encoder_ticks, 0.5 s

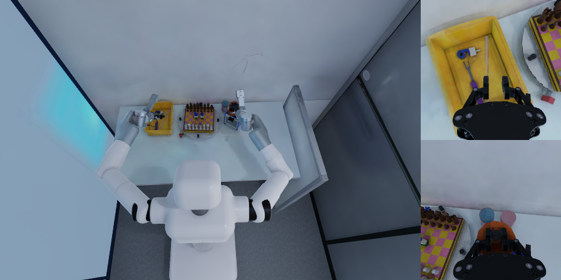R joints 56 36 -50 -82 72 38 -28, 686 -193 215, 85 15 -50, 18 -98 1, 16. L joints -70 47 68 -71 -75 49 2, 650 283 152, 64 -21 -74, -31 -95 0, 21. Camera -175 -29 1339, 47 -1 -88, 0 -100 1
2681,2455,1481,1118,2868,2478,1733,16,1247,2579,2826,1246,1192,2600,2065,21

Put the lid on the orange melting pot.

2677,2456,1480,1119,2867,2475,1735,10,1247,2579,2826,1246,1192,2600,2065,22
